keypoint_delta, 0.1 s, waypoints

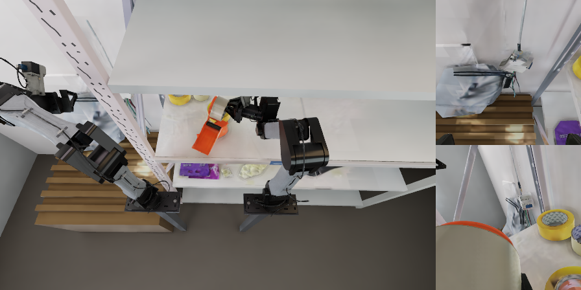R 30 661 522, -93 7 35, 36 31 88, 15. L -510 547 461, 2 57 82, 100 -2 -1, 92. Camera 851, 1 89 46, 100 -1 0

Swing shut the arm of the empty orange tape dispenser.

R464466500505503512494486488 L500500500
